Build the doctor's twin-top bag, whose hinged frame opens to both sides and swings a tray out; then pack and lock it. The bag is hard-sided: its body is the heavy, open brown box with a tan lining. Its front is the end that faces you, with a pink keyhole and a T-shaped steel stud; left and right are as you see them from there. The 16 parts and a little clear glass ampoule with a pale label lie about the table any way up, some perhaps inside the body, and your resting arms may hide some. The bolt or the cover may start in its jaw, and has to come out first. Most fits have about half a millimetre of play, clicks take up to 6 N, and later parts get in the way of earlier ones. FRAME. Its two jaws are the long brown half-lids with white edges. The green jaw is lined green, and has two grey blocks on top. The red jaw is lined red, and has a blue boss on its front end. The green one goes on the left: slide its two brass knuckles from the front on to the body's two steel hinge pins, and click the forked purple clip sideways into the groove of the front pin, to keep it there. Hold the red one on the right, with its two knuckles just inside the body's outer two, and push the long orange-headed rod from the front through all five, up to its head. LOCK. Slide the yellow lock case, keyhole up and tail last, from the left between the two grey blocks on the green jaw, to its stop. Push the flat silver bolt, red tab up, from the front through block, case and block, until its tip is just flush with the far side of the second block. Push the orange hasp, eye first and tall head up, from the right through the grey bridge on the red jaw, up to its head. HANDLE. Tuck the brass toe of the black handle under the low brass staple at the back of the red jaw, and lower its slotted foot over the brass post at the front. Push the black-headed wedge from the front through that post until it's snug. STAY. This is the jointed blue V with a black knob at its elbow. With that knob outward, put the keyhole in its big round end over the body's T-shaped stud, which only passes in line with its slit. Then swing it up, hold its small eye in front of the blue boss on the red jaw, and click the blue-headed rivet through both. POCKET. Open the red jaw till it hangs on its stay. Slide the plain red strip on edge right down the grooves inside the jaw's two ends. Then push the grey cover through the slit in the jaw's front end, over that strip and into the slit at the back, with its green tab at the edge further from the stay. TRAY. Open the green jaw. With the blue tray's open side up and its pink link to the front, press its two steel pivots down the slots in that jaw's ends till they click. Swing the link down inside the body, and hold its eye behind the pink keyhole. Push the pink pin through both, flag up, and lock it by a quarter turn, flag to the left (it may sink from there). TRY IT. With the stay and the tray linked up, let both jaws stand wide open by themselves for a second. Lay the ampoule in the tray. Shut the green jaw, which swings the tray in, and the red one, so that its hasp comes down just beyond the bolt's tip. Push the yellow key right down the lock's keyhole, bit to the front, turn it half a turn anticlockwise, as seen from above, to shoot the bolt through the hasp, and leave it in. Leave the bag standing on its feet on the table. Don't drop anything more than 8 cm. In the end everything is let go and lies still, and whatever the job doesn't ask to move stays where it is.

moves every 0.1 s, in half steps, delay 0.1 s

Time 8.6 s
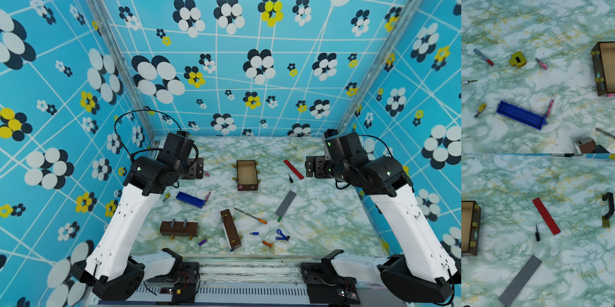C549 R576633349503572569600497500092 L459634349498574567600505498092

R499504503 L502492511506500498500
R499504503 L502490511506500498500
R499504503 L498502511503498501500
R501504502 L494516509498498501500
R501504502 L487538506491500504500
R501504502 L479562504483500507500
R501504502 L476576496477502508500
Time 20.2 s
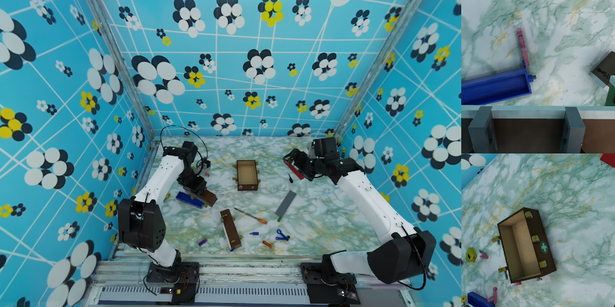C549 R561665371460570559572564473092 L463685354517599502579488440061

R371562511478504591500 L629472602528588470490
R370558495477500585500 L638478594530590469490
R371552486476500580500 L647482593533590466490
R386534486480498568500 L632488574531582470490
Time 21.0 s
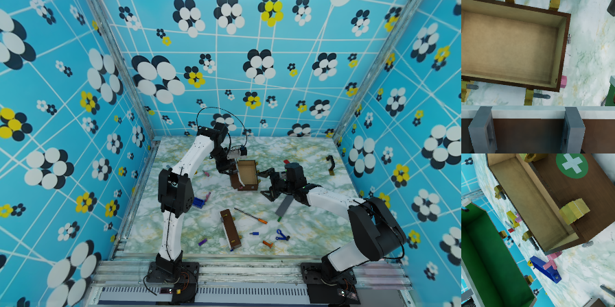C549 R530693366424550543523581446092 L499684380540591501513496401061

R463492498500496522500 L530512516510518486490
R472494497501496516500 L522510515510510489490
R478496495500496512500 L518512510507508488490
R483494497501496509500 L516508506505506489490
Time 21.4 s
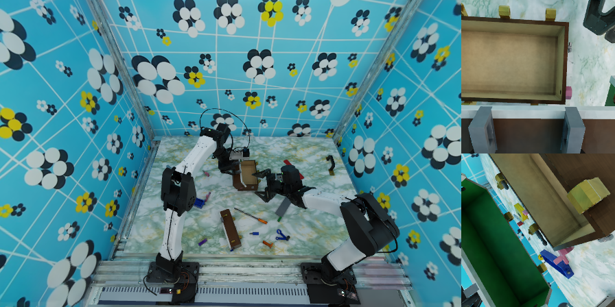C549 R524693365421544542516582445092 L502687382542591501505498400061

R489492498502496506500 L516498506505506489490
R493494497502496506500 L515490509507504488490
R493498497 L515488509505504489490
R495498496 L516490506505504489490
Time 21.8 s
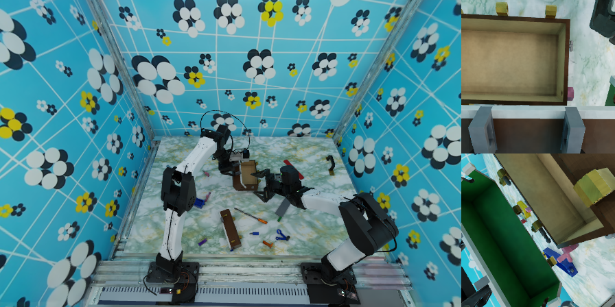C549 R524692366420542543514582445092 L502688382543590501504499400061

R495498496 L513488506505504489490
R495498496 L513488506505504489490
R495498496 L515490505503504491490
R495498496 L515490505503504491490
R495498496 L513490506503504491490
R495498496 L513490506503504491490
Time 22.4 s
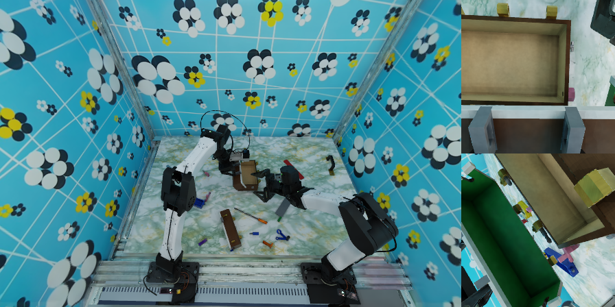C549 R523692366420542543514582445092 L502688382543590501504499400061

R496498498 L513488506503504491490
L515490505503504491490
L513488506503504491490
L513490506503504491490
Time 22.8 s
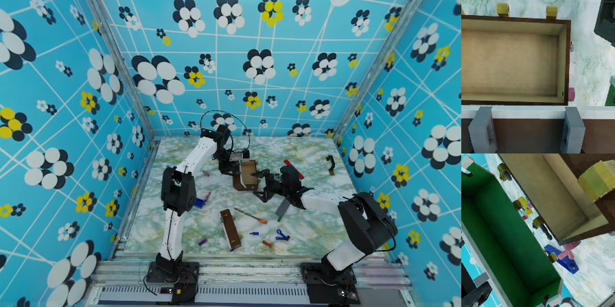C549 R523692365419541541514583445092 L502688382543590501504499400061

L513490506503504491490
L513490506503504491490
L515488505503504491490
L513490506503504491490
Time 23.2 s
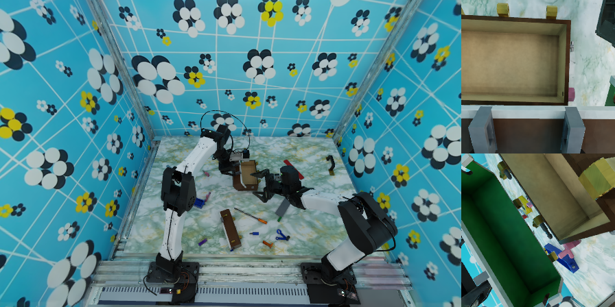C549 R523692365418541541514583445092 L502688382543590501504499400061

L513490506504504492490
L512490507504502492490
L512490507504502492490
L511490505504502492490
L511492505504502492490
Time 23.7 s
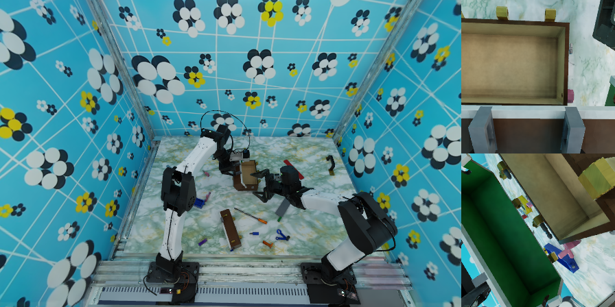C549 R523692365418541541514583445092 L502688382544590501503499400061

L511492505503502493490
L509492503503502493490
L509492503503502493490
L509492503503502493490
L506498506503502493490
L505504508504502492490
L505506508504502492490
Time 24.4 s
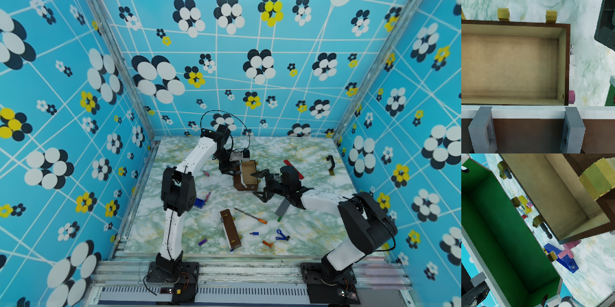C549 R523692365418541541514583446092 L503688382544590501503500400061

L504508507504502492490
L507506510504502492490
L507502510504502492490
L505502511503502493490
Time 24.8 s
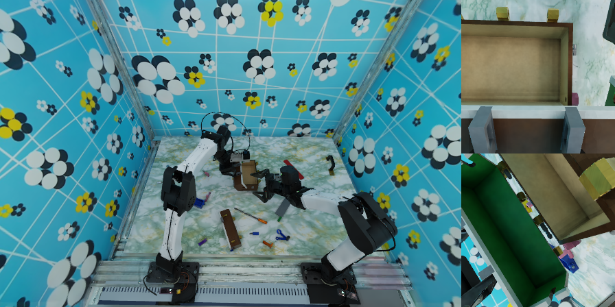C549 R523692365418541541514583446092 L503690382545589501503500400061

L503502515504502495490
L503502515504502495490
L503500515503500493490
L502500513503500493490
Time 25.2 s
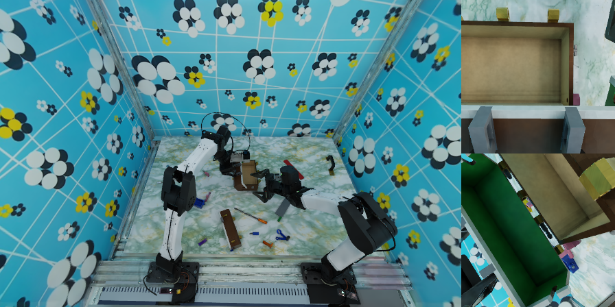C549 R523692365418541541514583446092 L503690383545589501502500400061

L502498513
L502498513
L502498513
L502498513
L502498513
L502498513
L502498513
L502498513
L502498513
L500498512
L499496510
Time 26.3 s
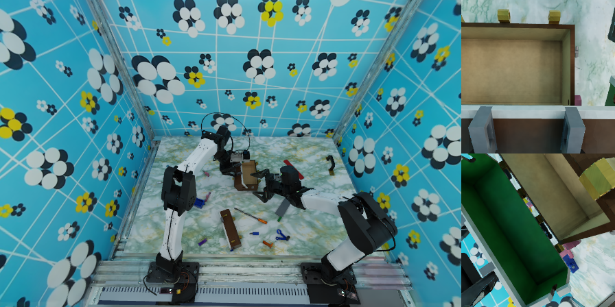C549 R523692365418541541514583446092 L503691383546589501502500400061

L502496506
L502496503
L502496503
hold
hold
hold
L501498502
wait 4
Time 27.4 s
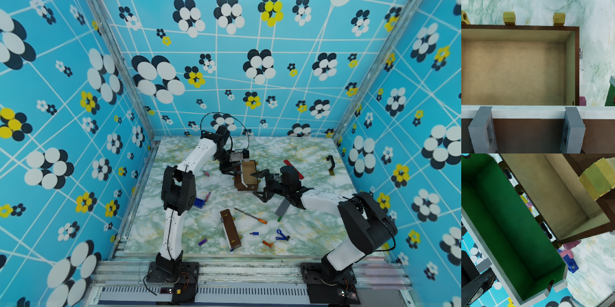C549 R523692365418541541514583446092 L504691384548588502502501400061

L499498503
L499498506
L499498510
L498500511
L498500511
L499498513
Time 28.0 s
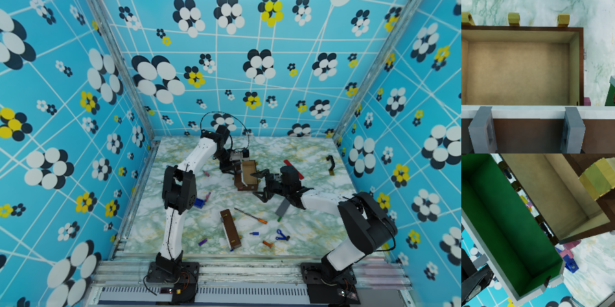C549 R523692365418541541514583446092 L504691386548588502502502400061

L499498510
L500498507
hold
hold
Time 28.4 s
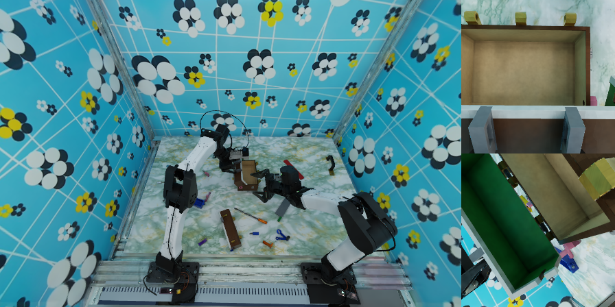C549 R523692365418541541514583446092 L503690387548588503502502400061

hold
hold
L501500504
L501500509
